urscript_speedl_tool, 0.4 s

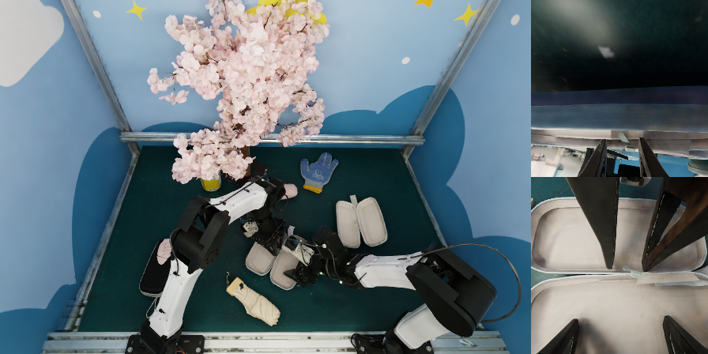R 112 873 360, -63 71 32, 46 1 89, 79. L 59 857 398, 32 87 -37, 55 15 82, 28. Camera 891, 2 78 63, 100 -3 0

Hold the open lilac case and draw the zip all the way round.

speedl(in_tool([0.000, -0.001, 0.000, 0.00, 0.00, 0.00]), a=5) # right
rq_move(31) # right
speedl(in_tool([-0.001, -0.041, 0.006, 0.01, 0.00, 0.03]), a=5) # left
rq_move(176) # left
